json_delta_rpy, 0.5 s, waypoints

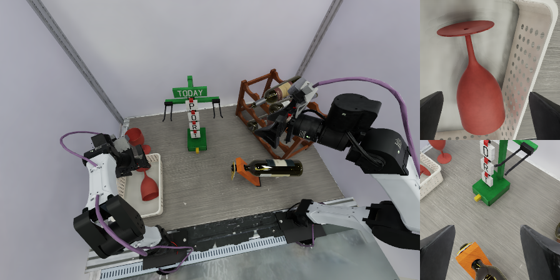R 244 -104 443, 73 62 -27, 65 -76 0, 69. L 313 388 134, 38 -15 -91, 14 -96 22, 88. Camera -27 107 824, 53 -8 -84, -17 -99 -1

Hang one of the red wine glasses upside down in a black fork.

{"right": {"position": {"x": 0.0, "y": 0.1, "z": 0.0}, "rotation": {"roll": 0.1, "pitch": 0.0, "yaw": 0.0}, "grip": 0.80}, "left": {"position": {"x": -75.9, "y": 12.3, "z": 4.2}, "rotation": {"roll": -9.3, "pitch": 13.2, "yaw": 2.9}}}
